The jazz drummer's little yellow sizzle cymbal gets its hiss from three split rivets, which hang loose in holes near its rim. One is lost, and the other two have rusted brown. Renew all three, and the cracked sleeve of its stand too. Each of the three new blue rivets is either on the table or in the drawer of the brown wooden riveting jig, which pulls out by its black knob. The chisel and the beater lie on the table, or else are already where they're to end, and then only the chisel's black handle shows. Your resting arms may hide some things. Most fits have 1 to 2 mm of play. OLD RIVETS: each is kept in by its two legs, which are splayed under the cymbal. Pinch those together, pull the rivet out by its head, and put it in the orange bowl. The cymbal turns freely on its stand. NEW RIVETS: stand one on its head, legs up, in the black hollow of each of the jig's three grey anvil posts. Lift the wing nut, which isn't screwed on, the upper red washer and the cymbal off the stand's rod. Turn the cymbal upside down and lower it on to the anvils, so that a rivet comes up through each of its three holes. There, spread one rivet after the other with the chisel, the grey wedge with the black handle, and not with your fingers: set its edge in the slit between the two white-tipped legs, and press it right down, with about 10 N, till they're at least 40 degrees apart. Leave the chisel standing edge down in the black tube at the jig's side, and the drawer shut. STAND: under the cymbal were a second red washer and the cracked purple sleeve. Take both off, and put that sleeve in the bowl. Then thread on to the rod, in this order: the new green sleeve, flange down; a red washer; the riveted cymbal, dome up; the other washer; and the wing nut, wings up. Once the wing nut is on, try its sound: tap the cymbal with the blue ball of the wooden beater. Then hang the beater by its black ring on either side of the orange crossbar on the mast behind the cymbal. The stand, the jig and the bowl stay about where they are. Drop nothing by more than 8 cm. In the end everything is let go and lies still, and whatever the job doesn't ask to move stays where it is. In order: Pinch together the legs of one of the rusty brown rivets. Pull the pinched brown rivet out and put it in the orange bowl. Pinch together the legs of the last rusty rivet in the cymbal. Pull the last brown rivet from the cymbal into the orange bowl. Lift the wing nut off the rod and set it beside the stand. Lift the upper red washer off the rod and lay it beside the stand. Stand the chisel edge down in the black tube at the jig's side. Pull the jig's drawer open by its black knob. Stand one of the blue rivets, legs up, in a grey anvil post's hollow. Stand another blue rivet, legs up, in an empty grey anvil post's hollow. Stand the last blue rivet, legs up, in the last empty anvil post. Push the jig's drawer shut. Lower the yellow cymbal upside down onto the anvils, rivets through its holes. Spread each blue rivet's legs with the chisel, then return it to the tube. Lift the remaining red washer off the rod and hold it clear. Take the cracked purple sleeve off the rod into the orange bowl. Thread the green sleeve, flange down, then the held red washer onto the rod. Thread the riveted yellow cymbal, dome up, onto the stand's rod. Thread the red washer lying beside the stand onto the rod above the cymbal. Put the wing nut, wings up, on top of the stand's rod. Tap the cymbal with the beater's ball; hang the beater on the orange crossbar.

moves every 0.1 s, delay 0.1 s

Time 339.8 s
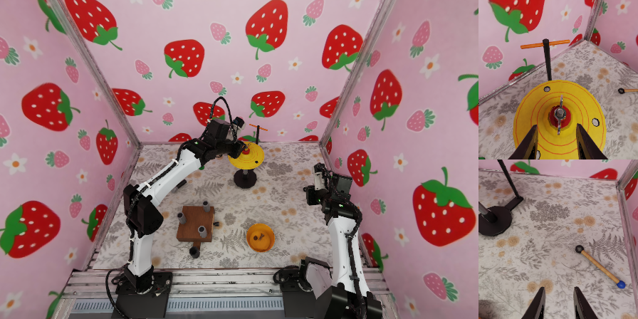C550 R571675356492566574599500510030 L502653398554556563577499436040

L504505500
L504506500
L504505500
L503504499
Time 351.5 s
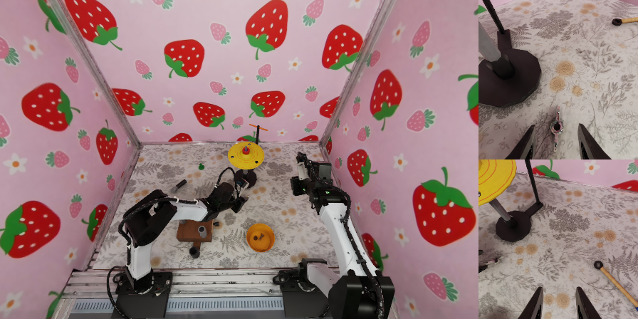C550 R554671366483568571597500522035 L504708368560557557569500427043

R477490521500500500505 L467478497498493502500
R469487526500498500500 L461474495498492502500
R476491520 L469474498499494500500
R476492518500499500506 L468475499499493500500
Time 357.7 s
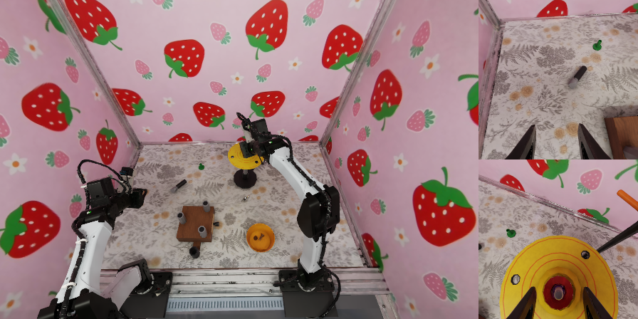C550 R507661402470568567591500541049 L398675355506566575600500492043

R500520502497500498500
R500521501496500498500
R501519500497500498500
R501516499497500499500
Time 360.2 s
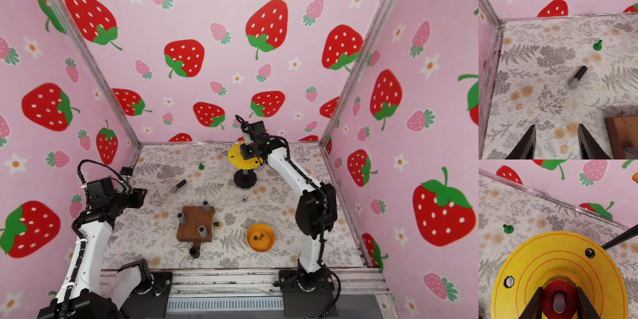C550 R506664403471571564591500542034 L398675355506566575600501492043

R503463499
R505468498
R520485493
R532499489498501499500
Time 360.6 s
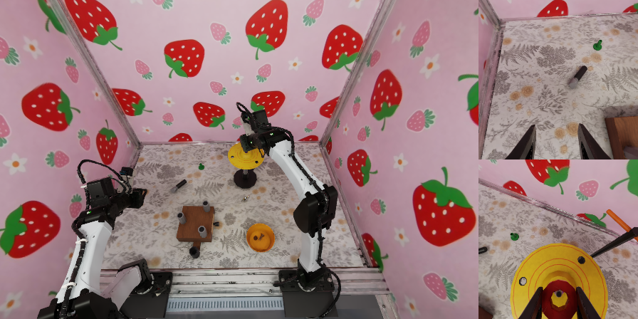C550 R506652403470569566591500541034 L398675355506566575600501492043

R532505489
R534501487
R530494487506499502500
R532497486507499502500
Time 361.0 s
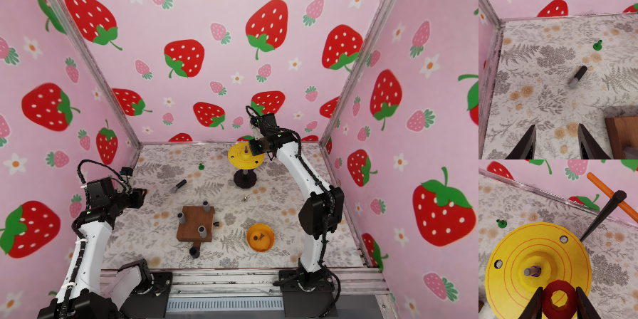C550 R517661399474575561592501538034 L398675355506566575600501492043

R522490493508499502500
R520492497509499502500
R520498497510499502500
R526508491508499502500
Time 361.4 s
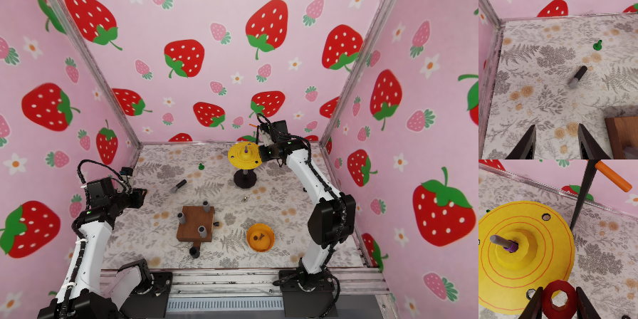C550 R527667394475576560593501537034 L398675355506566575600501492043

R521499496509499502500
R517498499510499502500
R513501499511499502500
R517512494510499502500
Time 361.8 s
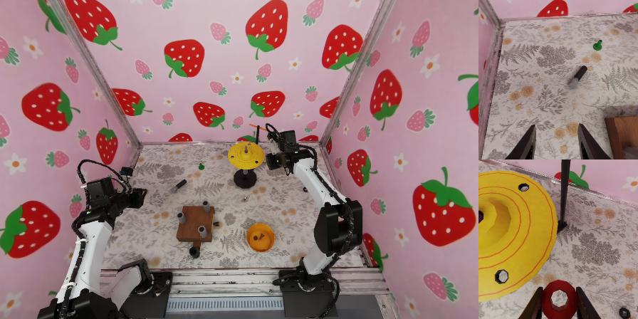C550 R534675391476576561594501535034 L398675355506566575600501492043

R513504498509500502500
R510504501510500502500
R504506502511500502500
R505517498510500501500
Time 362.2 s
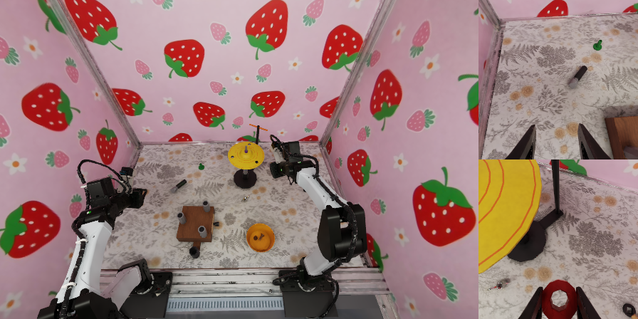C550 R539683388477576561594502533034 L398675355506566575600501492043

R505509501509500501500
R501507504510500501500
R496508506512501501500
R493519503510501501500
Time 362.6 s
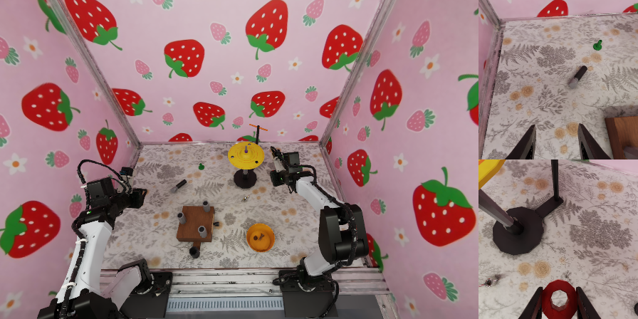C550 R540694384477576561594502533034 L398675355506566575600501492043

R495512503509501501500
R489511507510501502500
R485516509509502502500
R482529506507503501500
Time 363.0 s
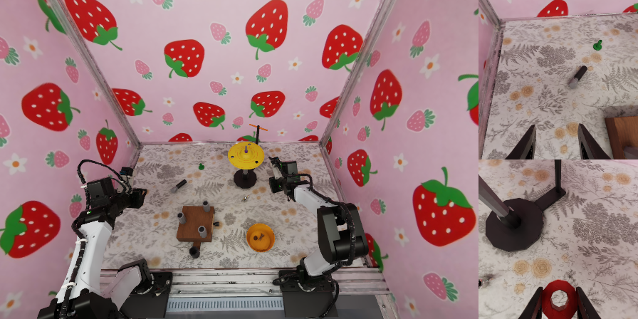C550 R538703382477574564594501533034 L398675355506566575600501492043

R487521505506503501500
R488516508507504502500
R488509511508504502500
R486511511508503502500
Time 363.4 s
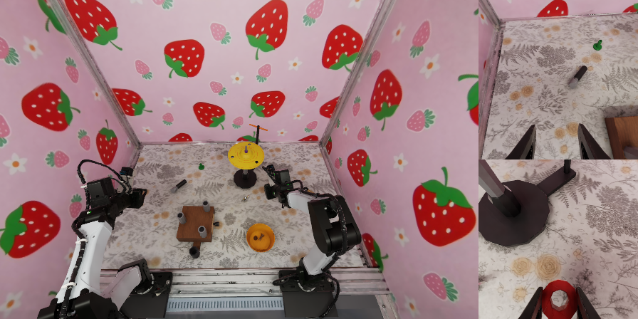C550 R534713381478574564595500531034 L398675355506566575600501492043

R487513507506502502500
R492506507506503502500
R495503508506503502500
R496502508506502502500
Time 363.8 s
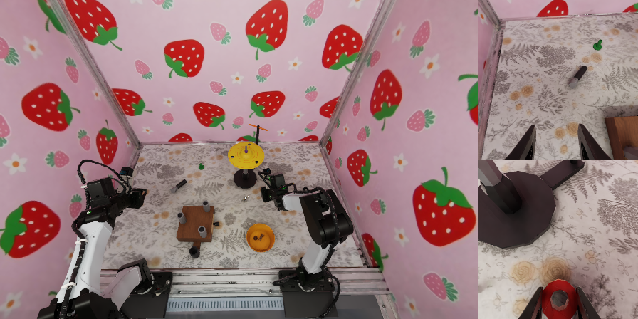C550 R532718381479573565595500531034 L398675355506566575600501492043

R496504507505501501500
R497506505504501501500
R497504504504501501500
R497504504504501501500
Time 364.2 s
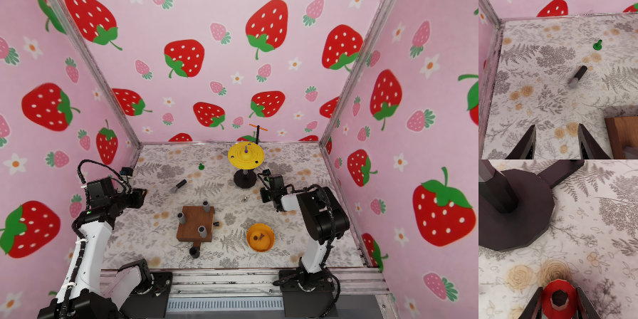C550 R531721382479573565595500530034 L398675355506566575600501492043

R496504504504501501500
R496502504504501501500
R497500503504500501500
R498500501
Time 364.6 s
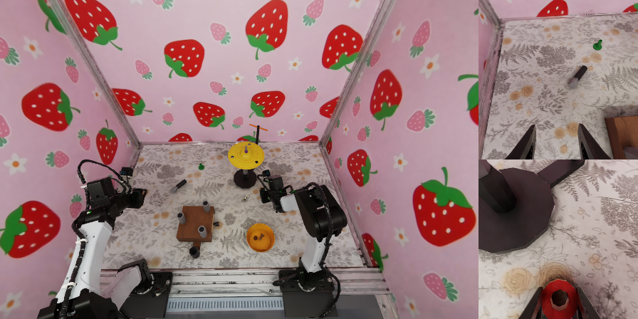C550 R531723383479571567595500530034 L398675355506566575600501492043

R498500501
R498500501
R498500501
hold
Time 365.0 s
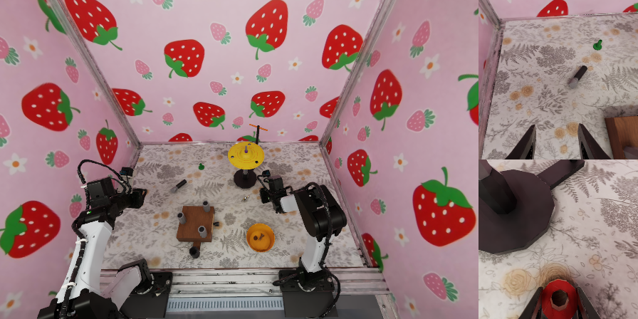C550 R531723383479570568595500530034 L398675355506566575600501492043

R498500500501500500519
R499500500500500500519
R499500500500501500512
hold
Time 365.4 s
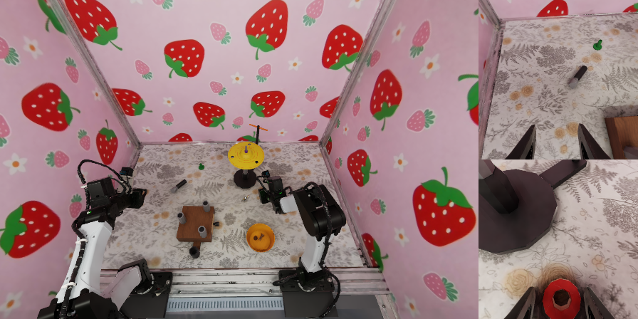C550 R530723383478570568595500530052 L398675355506566575600501492043

R501498501
hold
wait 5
R502485498 L506509510495505502500
R504472495 L513518519491509504500
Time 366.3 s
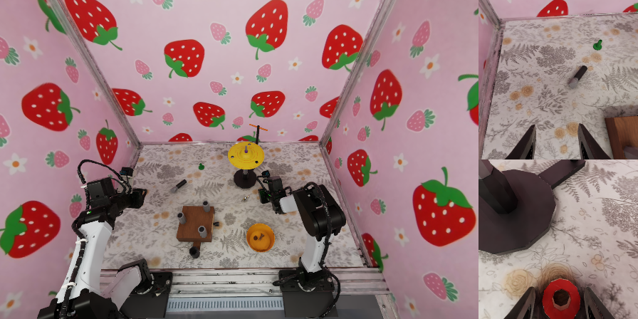C550 R530723383479570568596500529052 L398675355506566575600501492043

R513461490501501500500 L517524527488512505500
R521457486502502501500 L515522532488513507500
R523466483500502500500 L510513530492511508500
R528477477497503499500 L510506530495511508500
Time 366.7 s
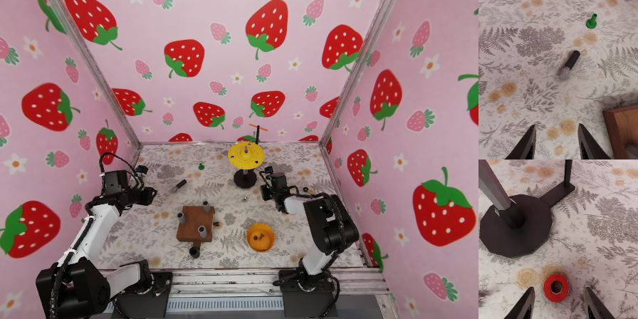C550 R534710382480567572596500527052 L404687361513578561598500480043

R528482474495502498500 L511508530494511508500
R529481473496501499500 L512513530492511508500
R530478473497501499500 L512516528491512508500
R529478473497501499500 L512518526490512507500
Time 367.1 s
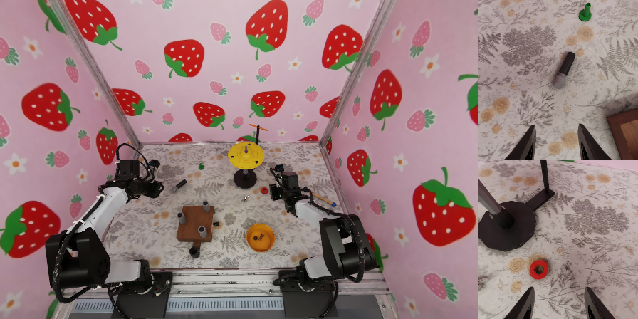C550 R543701376484566573598500521052 L409692370515584553595504468043

R527480472497500499500 L512518524489512507500
R527481472496500499500 L513520523488512507500
R526480472496500499500 L514521522487513507500
R525479473496499499500 L514522520487513507500
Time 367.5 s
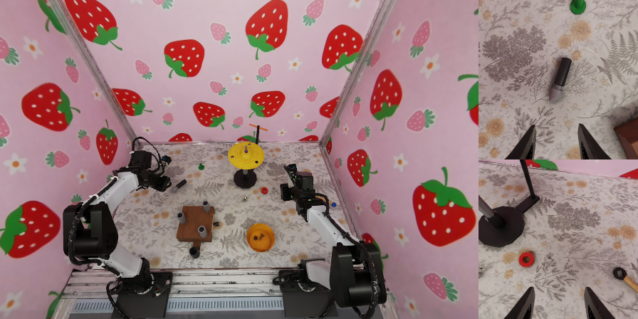C550 R555692369489566575599500515052 L414699380515590541589505455043

R524475475498499499500 L514524519486513507500
R523471478499499499500 L513523516486512507500
R519471480 L511521513486511507500
R513476483499497500500 L508518507488509506500
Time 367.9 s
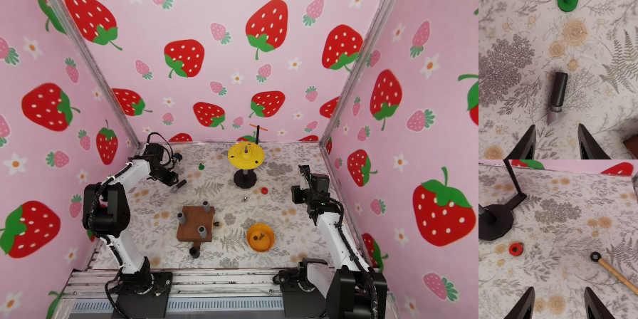C550 R565684363493566575600500510052 L419705389514595529583505444043

R509481486499497500500 L506515504489508505500
R506485487499496500500 L505514501489507504500
R505485489500497500500 L504513501490506503500
R504484491501497500500 L504512499491505503500
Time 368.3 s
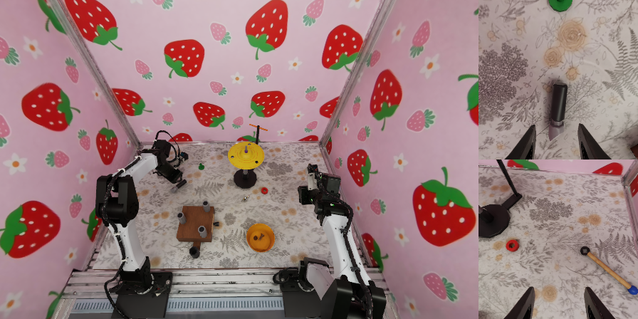C550 R568681359493567574600500509052 L421708392513596523579504439043

R503483493502497500500 L503511497491505503500
R503484494502497500500 L503510498492504503500
R503484495502497500500 L503510499493504502500
R502484495502497500500 L503510498493504502500
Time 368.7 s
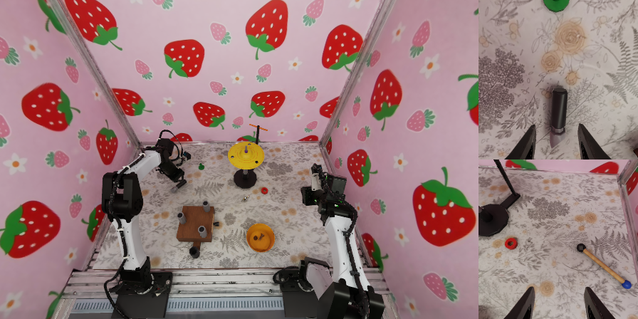C550 R571679357494568573600501508052 L422710394512598519577503436043

R501484495503497499500 L503510497493504502500
R500486496503497499500 L502508496493503502500
R498487498503496499500 L501507495494502502500
R498489499502497500500 L500506494495502501500
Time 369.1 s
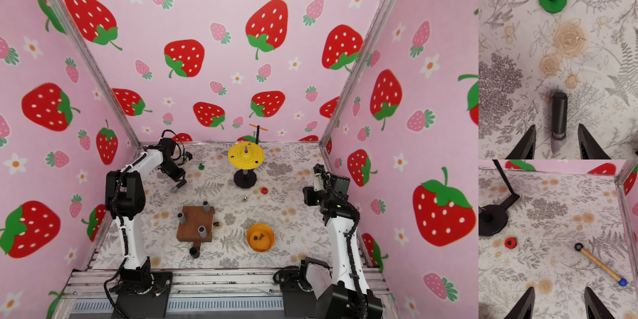C550 R572678356494567574600501508052 L423711395511598517575503434043

R498489499502497500500 L500506494495501501500
R498489500502497500500 L500506494495501501500
R498490500502497500500 L500506494495501501500
R498491500502498499500 L500505495496501501500
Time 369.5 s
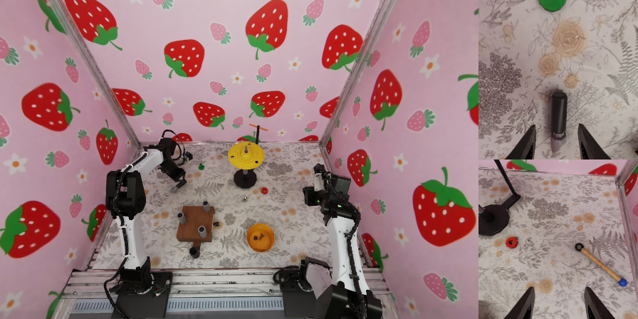C550 R572676356493567574600501509052 L423712394511598515575502434043

R499495499 L500504497497501501500
R499498499 L501501498
hold
hold
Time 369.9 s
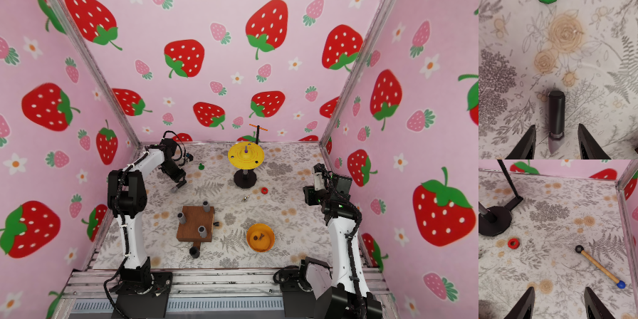C550 R571675356492566574599500510052 L423713393510599513575501433043

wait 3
L499508504502500500500
L498515506
L498519506502499499500
L498523503
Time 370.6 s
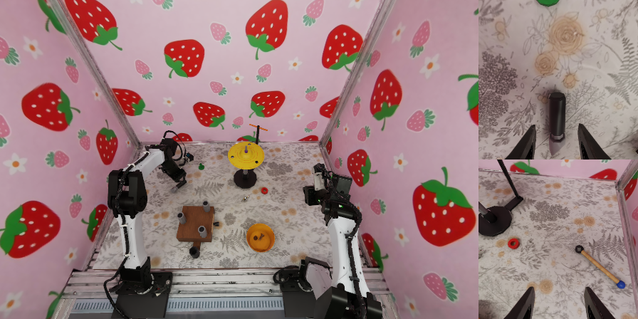C550 R571675356492566575599500510052 L423713394510599514574502433043

L499523500
L499520500
L499515501
L500514499499500500500
